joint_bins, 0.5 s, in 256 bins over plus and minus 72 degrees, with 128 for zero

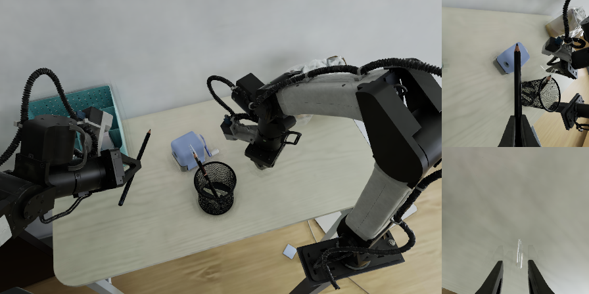R joints 25 97 55 -48 0 -22, 251 -193 34, 1 1 -100, 72 -69 0, 27. L joints -33 61 39 -21 20 -30, 231 91 165, 38 -66 -65, -33 -75 57, 6. Camera -122 2 740, 52 -13 -84, -23 -97 0

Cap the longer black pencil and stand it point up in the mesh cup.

128 131 125 132 128 128 73 128 128 128 128 128 128 0
